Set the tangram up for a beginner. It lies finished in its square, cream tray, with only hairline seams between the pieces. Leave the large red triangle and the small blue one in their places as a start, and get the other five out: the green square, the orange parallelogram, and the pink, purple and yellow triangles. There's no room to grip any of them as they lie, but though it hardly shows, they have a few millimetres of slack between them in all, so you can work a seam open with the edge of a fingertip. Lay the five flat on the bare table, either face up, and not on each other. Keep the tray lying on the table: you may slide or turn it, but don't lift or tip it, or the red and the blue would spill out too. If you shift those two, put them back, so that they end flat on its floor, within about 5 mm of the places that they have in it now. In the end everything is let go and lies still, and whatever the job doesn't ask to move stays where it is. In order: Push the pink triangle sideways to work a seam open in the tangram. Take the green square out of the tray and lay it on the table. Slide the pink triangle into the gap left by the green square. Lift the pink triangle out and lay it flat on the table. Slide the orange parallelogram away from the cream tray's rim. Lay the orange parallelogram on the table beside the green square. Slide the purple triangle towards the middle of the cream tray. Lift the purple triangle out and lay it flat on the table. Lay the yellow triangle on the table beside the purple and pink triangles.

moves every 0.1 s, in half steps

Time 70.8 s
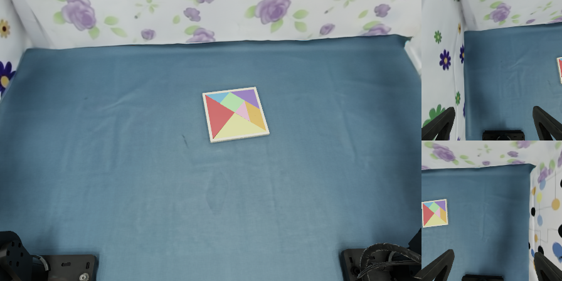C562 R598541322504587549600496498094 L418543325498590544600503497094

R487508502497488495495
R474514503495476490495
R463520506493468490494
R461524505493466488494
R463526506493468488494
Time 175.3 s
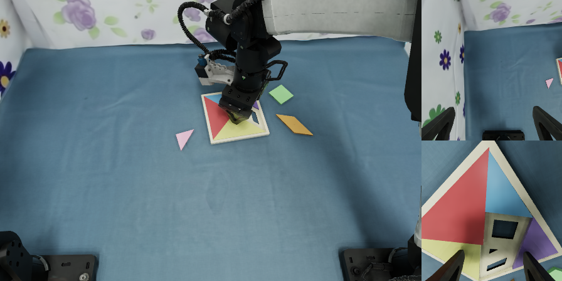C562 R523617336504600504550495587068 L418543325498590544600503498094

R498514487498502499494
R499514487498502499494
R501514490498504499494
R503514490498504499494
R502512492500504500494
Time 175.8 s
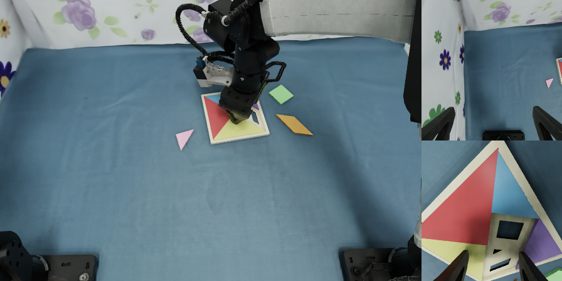C562 R523617335504600503549496587058 L418543325498590544600503498094

R504512495500504500494
R504512495501504498494
R506512495501504498494
R507512498501502498494
R508512500501502498494
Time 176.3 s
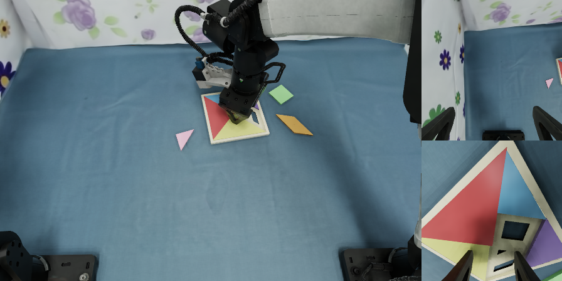C562 R522617334503600501549497587047 L418543325498590544600503498094

R508512500501502498495
R510512503
R510512503
R509512505
R509512505
R502466513513504504500
R495420524525504513500
R495406526529504517500
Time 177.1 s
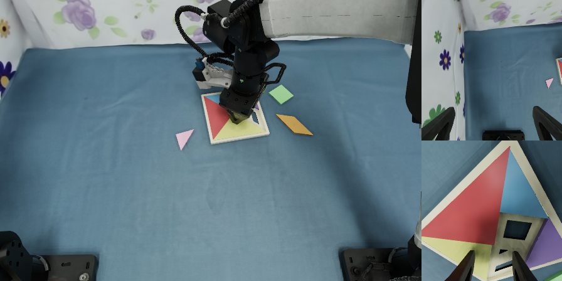C562 R522616334503600502550497587044 L418543325498590544600503498094

R492392529530502517500
R490410535525504515507
R496440534518506511507
R504454553516512509500
R507454569514516508500
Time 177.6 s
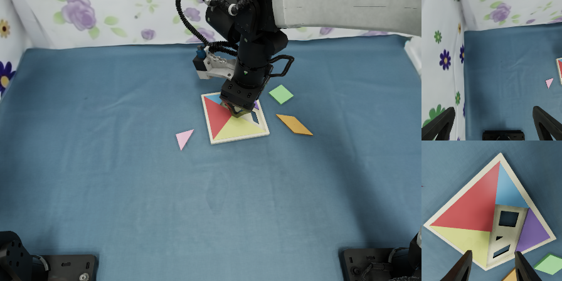C562 R522610336499600508551494586050 L418543325498590544600503498094

R510456567514516508500
R519474556507516504500
R522486540502514501500
R514486531502510501500
R510488522502508501500
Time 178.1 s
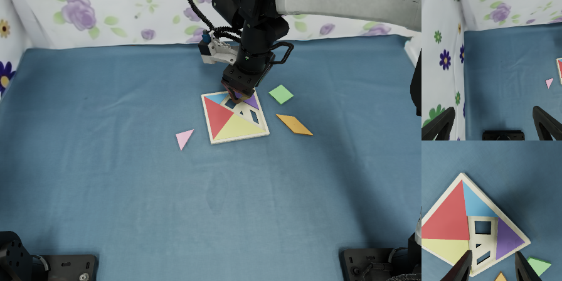C562 R523611344499600509557493582050 L418543325498590544600503498094

R511488513502506501500
R507488512502504501500
R509490513500504500500
R509492513
R507490512502504501500
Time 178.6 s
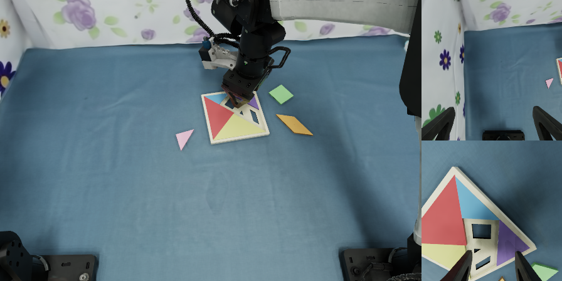C562 R524614343501600506557495582050 L418543325498590544600503498094

R507488512502504501500
R507486512
R506482514
R506478514504504501500
R506474516506504502500
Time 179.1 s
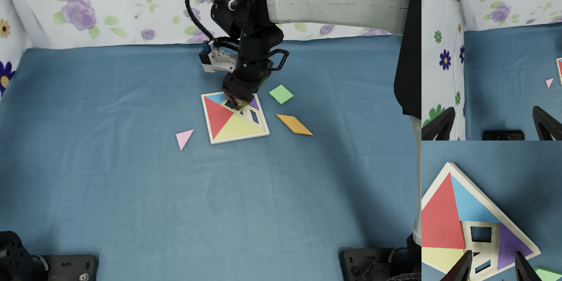C562 R524616343502600505557495582050 L418543325498590544600503498094

R506474516506504502500
R506472516506504502500
R506476514506504502500
R505480510
R503484505
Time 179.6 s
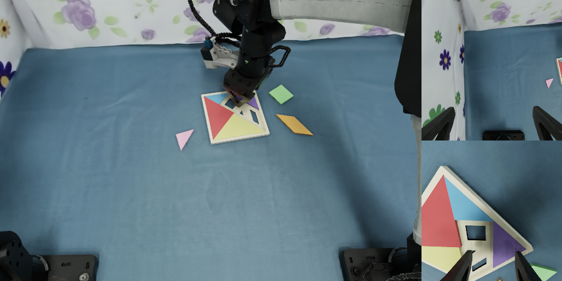C562 R525615344502600506558494581050 L418543325498590544600503498094

R499484502
R498484501
R497486503
R497486503
R497486503
R497486503
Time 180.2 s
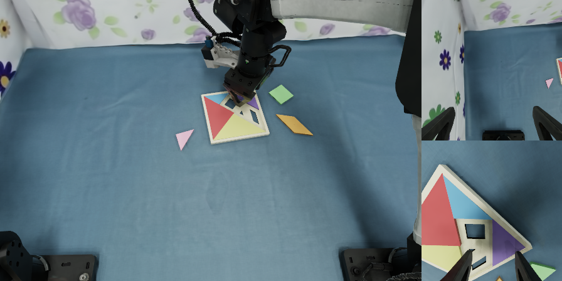C562 R525614344502600506558494581050 L418543325498590544600503498094

R497488503
R498494501
hold
hold
hold
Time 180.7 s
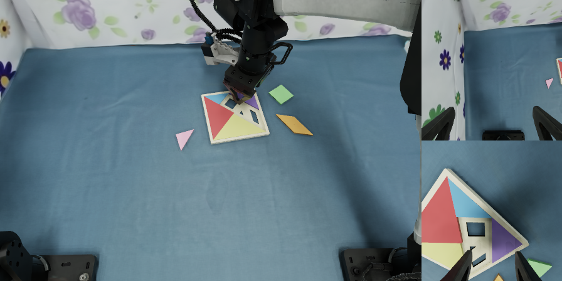C562 R525613345501600507558494581050 L418543325498590544600503498094

R503486490504484501540
R506472481510468503540
R511474470510454501523
R511488468510444501500
R509508469509440498500
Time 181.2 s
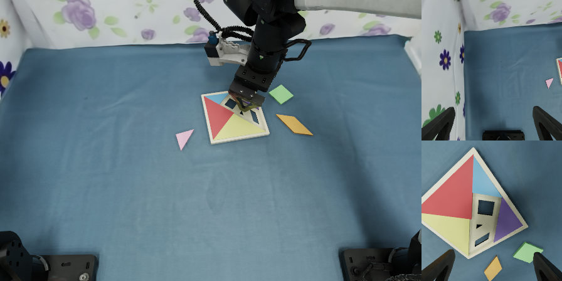C562 R528606340499599510544491589092 L418543325498590544600503498094

R506522471509438496500
R504522470509436496500
R499514473511438499500
R494510486510450501500
R493514490511450499500
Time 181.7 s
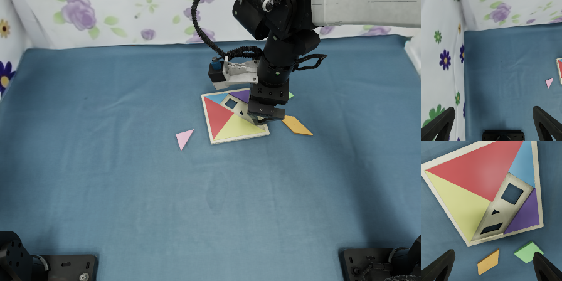C562 R531607333497599512514488598092 L418543325498590544600503498094

R492520491509450498500
R495524490507458498500
R491526493502470499500
R492528498502480499500
R493532496501486498500
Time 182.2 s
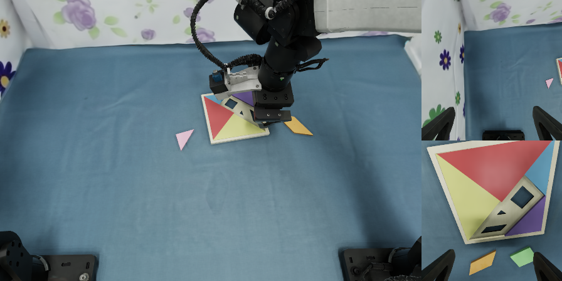C562 R532608332497599513498486599092 L418543325498590544600503498094

R493538494497490497500
R494538492497492497500
R494538492497492497500
R494538492497492497500
R494538492497492497500
R494538492496492499500
R494538492496492499500
R496534493494494498500
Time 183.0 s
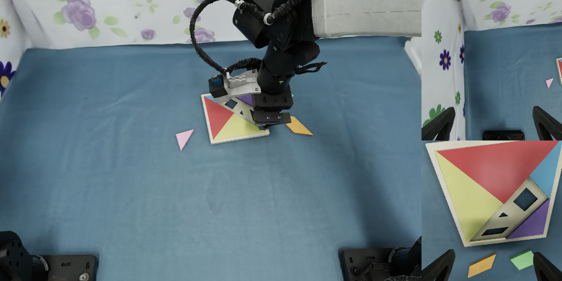C562 R531610332497599514495486599092 L418543325498590544600503498094

R497526497497496497500
R499518498
R499508498
hold
hold
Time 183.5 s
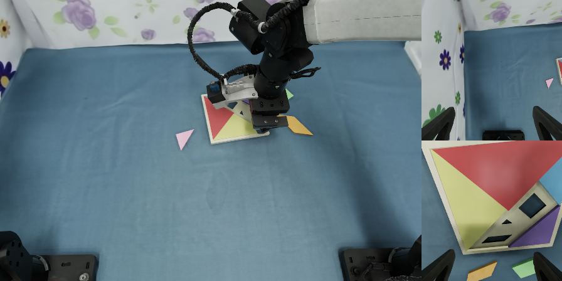C562 R531612332497599513493487599092 L418543325498590544600503498094

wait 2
R501510496496498499500
R502516494495498496500
R502520492495498496500
R502518494495498496500
R502516494497498497500
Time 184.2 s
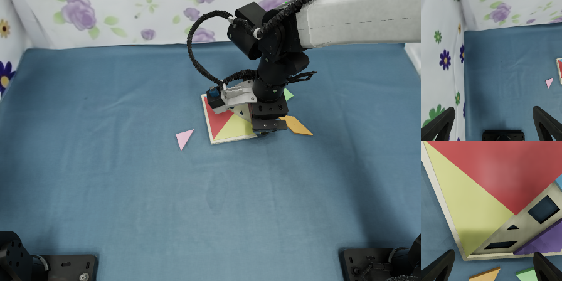C562 R531616331499600510493490599092 L418543325498590544600503498094

R502516494495498496500
R502516494
R501510496
R501506498
R501506496
R501506496
R501506496
R501506498
R501506498
R501506498
R501506498
R501506498
R501506498
R501506498
R501506498
R501506498
R501504498
R502510501497500497494
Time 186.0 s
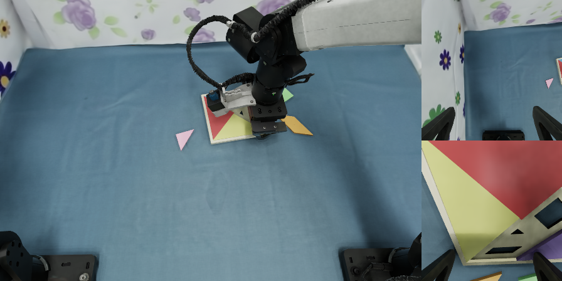C562 R531617330500600509492491599091 L418543325498590544600503498094

R503516505497500497494
R502516501497500497488
R501516496496500499491
R503516490494496498489
R504516487494492498493
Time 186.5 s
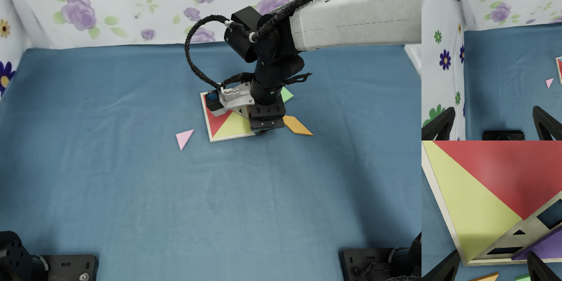C562 R531617331501599510490490599079 L418543325498590544600503498094

R502516484494488498490
R501516482494484498492
R502516478494480498495
R503516476494478498500
R503516476494482498494
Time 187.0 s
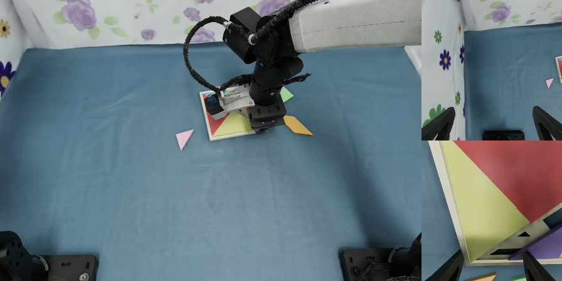C562 R530617331501599512482489598069 L418543325498590544600503498094

R503516476494486500494
R503516476492490500495
R504516478492492500500
R504516478492494500500
R504516478492494500500
R495470488502494509500
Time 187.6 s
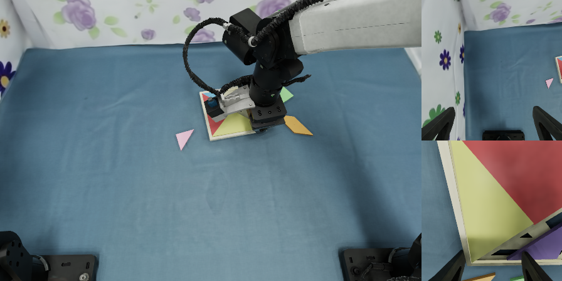C562 R530617331501599512480488597065 L418543325498590544600503498094

R488424499514494517500
R486404504519494520500
R483386510524496524500
R479406521519506520507
R481438524510516515507
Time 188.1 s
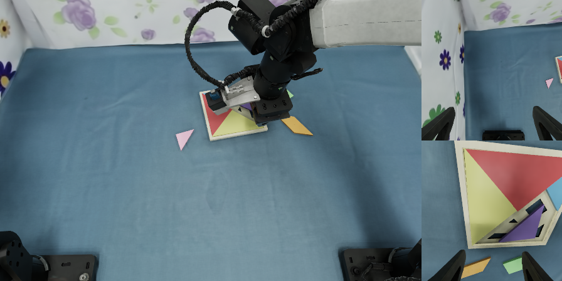C562 R529610331495598519478480596068 L418543325498590544600503498094

R482460528502530513488
R479460536500544515488
R484464535496552515488
R488466528492556514492
R492466527492560514494
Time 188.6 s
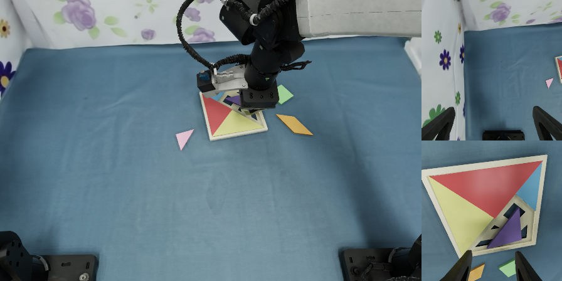C562 R525609337495598520499480598050 L418543325498590544600503498094

R496464528490562514500
R498464529490562512500
R498464529490562512500
R501466527490562512500
R501466527490564512500
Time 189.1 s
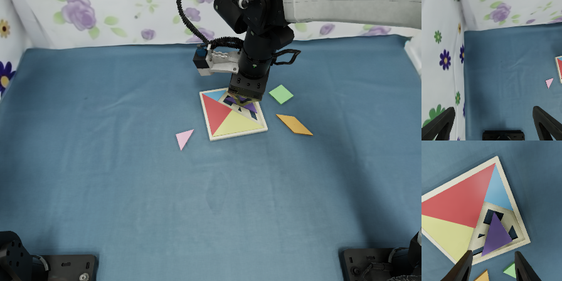C562 R523609343497599516530485594050 L418543325498590544600503498094

R502472521491564510500
R503476518489564509500
R507484506488548505500
R508488502491534504500
R511488499493522502500
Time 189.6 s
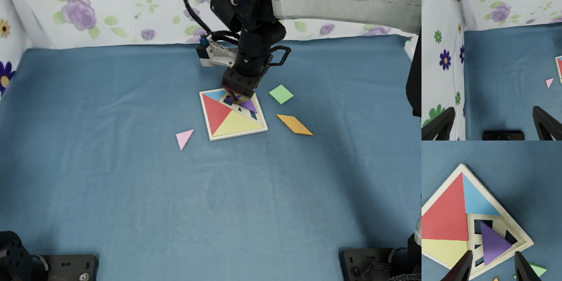C562 R523613345500599511552490585050 L418543325498590544600503498094

R508484500495516503500
R508484500495512503500
R508486500495512503500
R508488500493512502500
R508482502495510503500
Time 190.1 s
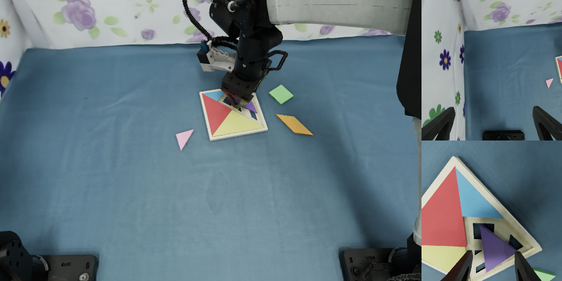C562 R524616344502600508554492584050 L418543325498590544600503498094

R507476504497510503500
R507468506499510504500
R506464508501510504500
R506464508501510504500
R506464508501510504500
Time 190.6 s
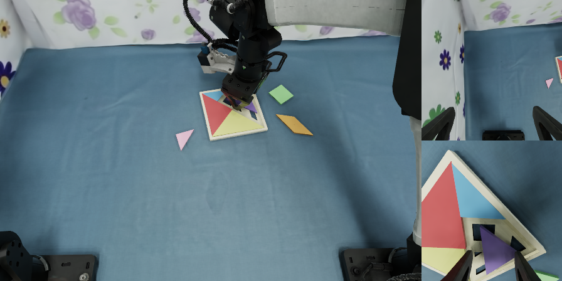C562 R524616344502600507555493583050 L418543325498590544600503498094

R504468507501510504500
R503474505501506504500
R500478500
R498482499
R496482501
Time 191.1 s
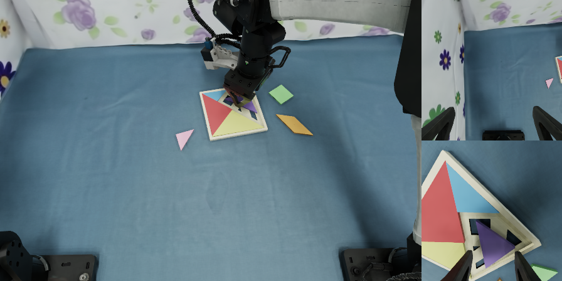C562 R525615344502600505558495582050 L418543325498590544600503498094

R496482505
R496484505
R496486505
R497492503
R498498501
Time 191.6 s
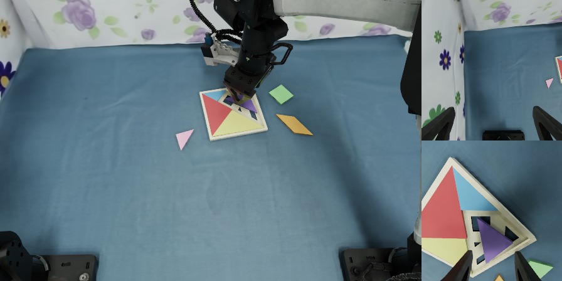C562 R525613345500600507558494581050 L418543325498590544600503498094

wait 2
R501506504499494498500
R502512507499488498500
R504518507497484497500
R509530505493480494500
R512532501491484493500
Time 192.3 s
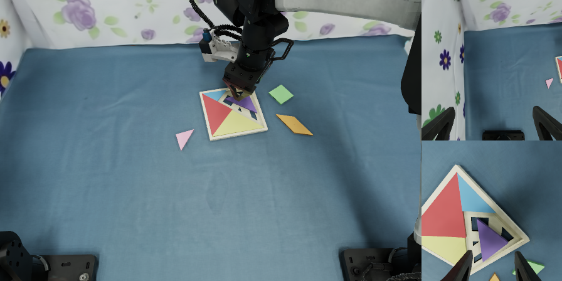C562 R524611346499600509554493584050 L418543325498590544600503498094

R511534499491488493500
R510540493490492493500
R511542491490494493500
R509542490490496493500
R509542492490496493500
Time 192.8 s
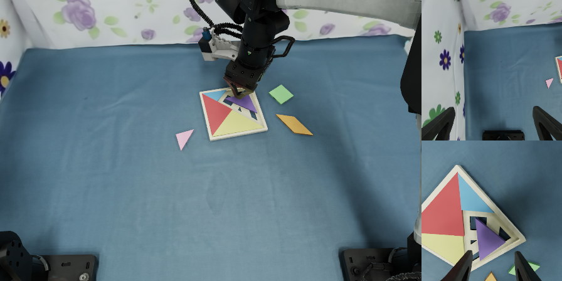C562 R524611347499600509551493586050 L418543325498590544600503498094

R509540492490496493500
R508528494493498496500
R505510497
hold
hold
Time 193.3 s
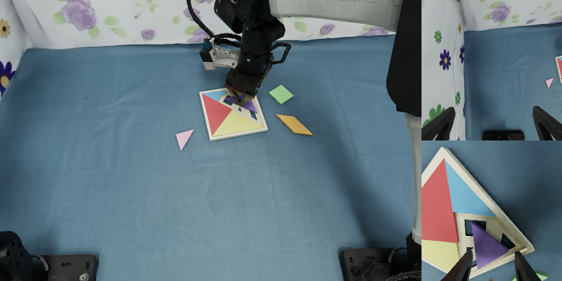C562 R526616346502600505550495587050 L418543325498590544600503498094

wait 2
R501504498498500499500
R501510496
R501514496497500497500
R504520495
R504520495
R504520495
R504520495
R504520495
R504520495
R504520495
R503518497
R501512496
R500506500
hold
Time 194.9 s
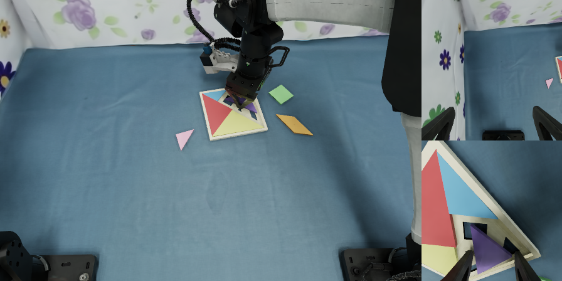C562 R526618345503600503550496587050 L418543325498590544600503498094

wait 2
R500502500500500500495
R499502502500500500495
R500502500498500499494
R499502498498500499494
R498502499498500499494
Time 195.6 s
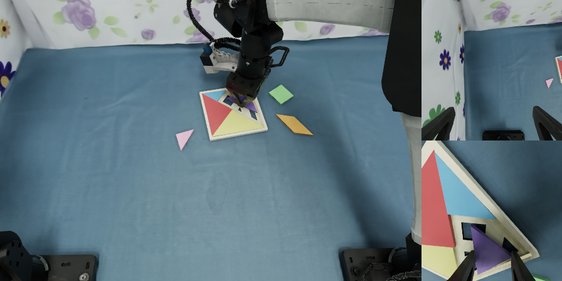C562 R526618346503600503550496587041 L418543325498590544600503498094

R499502498498500499494
R499502498498500499494
R498502499498500499495
R498502499498500499507
R498492501502500501500
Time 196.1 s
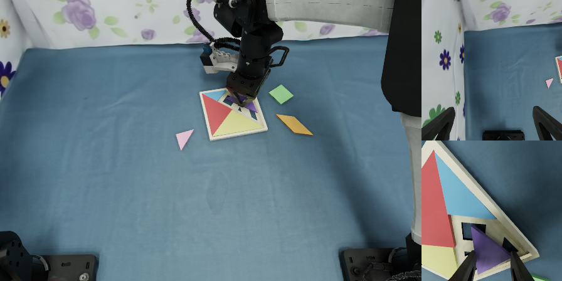C562 R526618346503600503550496587040 L418543325498590544600503498094

R497482503503500503500
R491438510514500508500
R486394519523500515500
R486400513523502515500
R488408507521506514500
R485424473517506513500
R483444443513506512500
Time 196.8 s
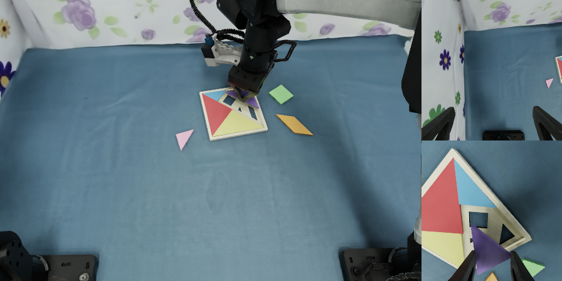C562 R527613343501600506551494586040 L418543325498590544600503498094

R477448429513504512500
R465442432516502515500
R461438441520502518500
R464442444520502518500
R465446440520502518500
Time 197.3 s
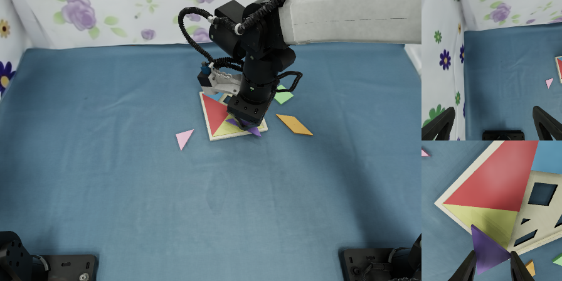C562 R525612325502600504548495587040 L418543325498590544600503498094

R466450436517502520500
R468450437517500520500
R468456445515504519500
R470464452514508517500
R477480472509510513500
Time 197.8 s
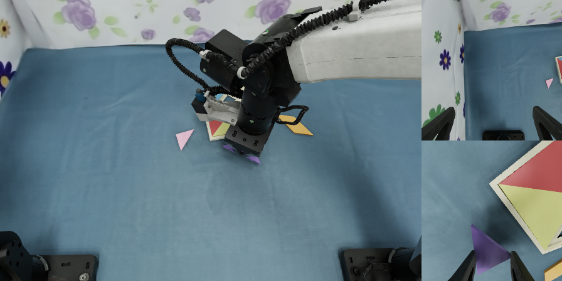C562 R522612310501600505546495588040 L418543325498590544600503498094

R484492489506510508500
R489496503505508506500
R490504505503506505500
R494510505501506502500
R494504505503504503500
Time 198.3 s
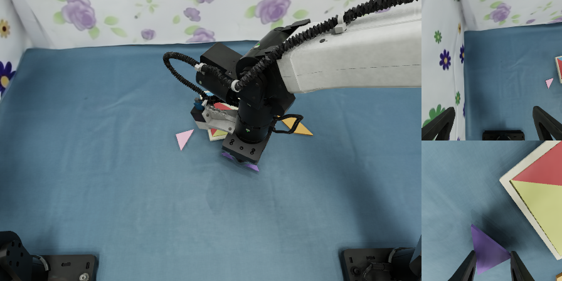C562 R522614308503600504548495588040 L418543325498590544600503498094

R493500504503504503500
R493500504503504503500
R495504503
R495504503503504503500
R496504505503504503500
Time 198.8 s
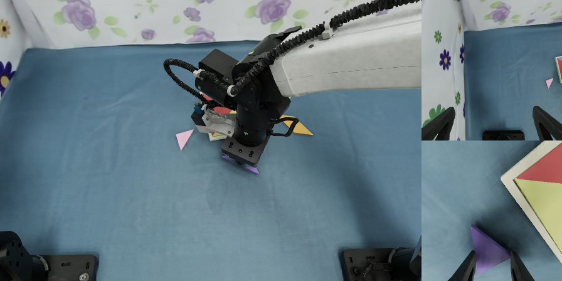C562 R522618307505600502548496587040 L418543325498590544600503498094

R494500505
R494496505503504503500
R494494505505502506500
R494494507505504506500
R494494505505504506500
R493494504505502506500
R494494505
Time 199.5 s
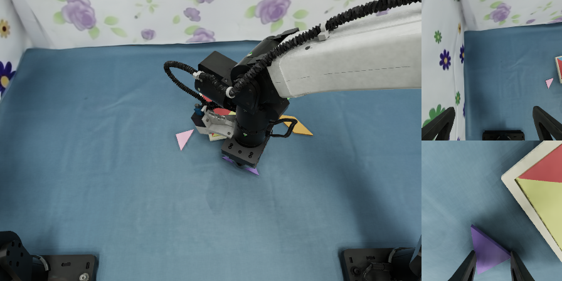C562 R522618307506600501549496587040 L418543325498590544600503498094

R497494503
R497494503
R497494503
R497494503
R497494503
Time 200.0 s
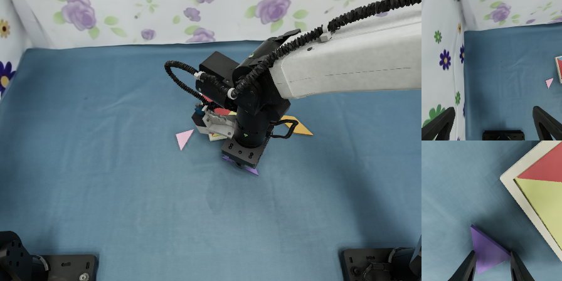C562 R522618307505600502549496587040 L418543325498590544600503498094

R497494503
R497494503
R498494501
R497494503
R497494503502500501514
R497494503502500501511
R498494499500500500506
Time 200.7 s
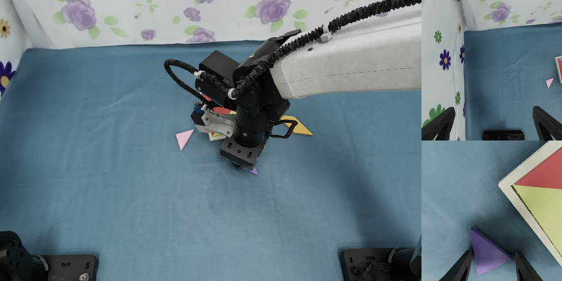C562 R522618308503600503549496587052 L418543325498590544600503498094

R502494501
R502494501
R501494498
R490448507509500511500
R480404517521500523500
R486414519517498520500
R498452516507494510500
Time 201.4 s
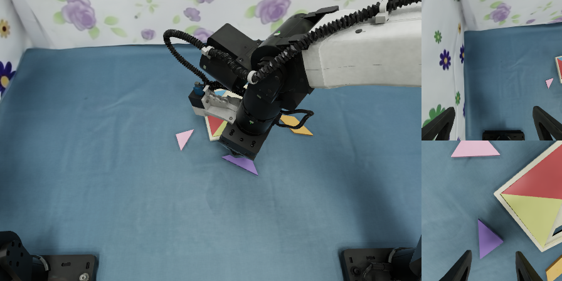C562 R519606310492599513550493586052 L418543325498590544600503498094

R517498534497496497516
R534514556492500491516
R540516578491502493509
R532518555491500493500
R530522548490496493500
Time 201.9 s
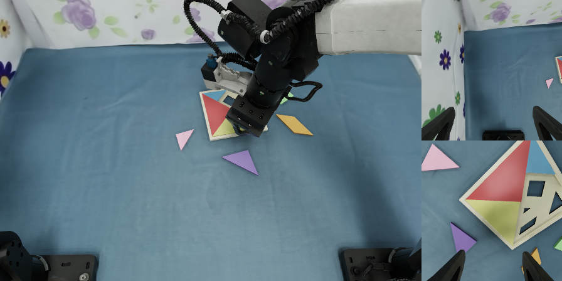C562 R524605322492599514554492584067 L418543325498590544600503498094

R529520550490494493500
R528520560489496495500
R531522553489498495500
R528526539487492494500
R521530527487486494500
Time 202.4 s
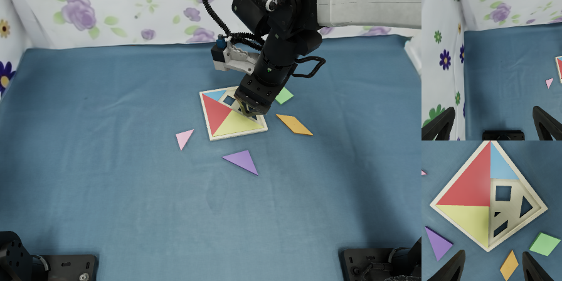C562 R529605334493599513555493583067 L418543325498590544600503498094

R518530524485486494500
R518530518487488494500
R513534506485490494500
R512538495485492494500
R509542490483494493500
